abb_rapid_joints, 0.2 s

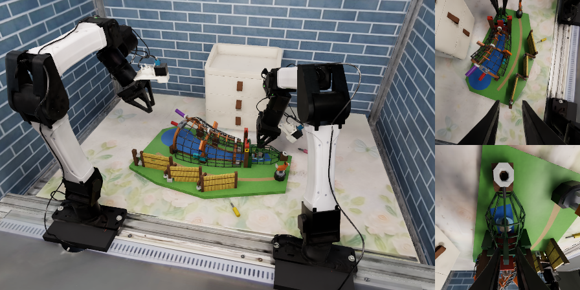R joints 20 114 89 -62 -15 100, 350 -137 88, -5 26 -97, -99 -15 1, 23. L joints -7 83 86 -84 29 72, 251 196 249, 7 -49 -87, -99 -16 1, 36. Camera -467 -153 704, 77 15 -62, 20 -98 0
T_ROB_R: MoveAbsJ [19.9,113.9,89.0,-62.2,-14.5,100.3], vmax, fine, tool0;
T_ROB_R: g_MoveTo 23.2;
T_ROB_L: MoveAbsJ [-7.3,83.4,86.2,-84.4,28.6,71.9], vmax, fine, tool0;
T_ROB_L: g_MoveTo 36.4;

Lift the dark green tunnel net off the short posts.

T_ROB_R: MoveAbsJ [19.8,114.4,89.3,-62.0,-14.2,100.4], vmax, fine, tool0;
T_ROB_R: g_MoveTo 22.9;
T_ROB_L: g_MoveTo 37.0;
